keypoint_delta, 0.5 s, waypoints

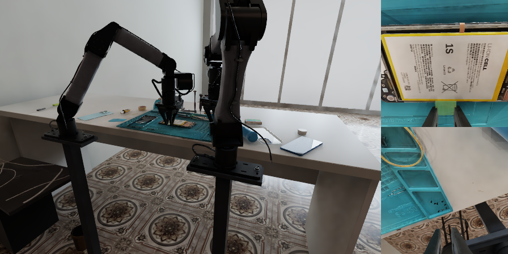R 90 246 720, 0 100 -1, 71 0 -70, 14. L -92 296 864, -1 100 -1, 91 0 -41, 19. Camera 316, 0 34 94, 100 0 0

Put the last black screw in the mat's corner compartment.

R501500501497499502503499496 L501500500510501496486501506
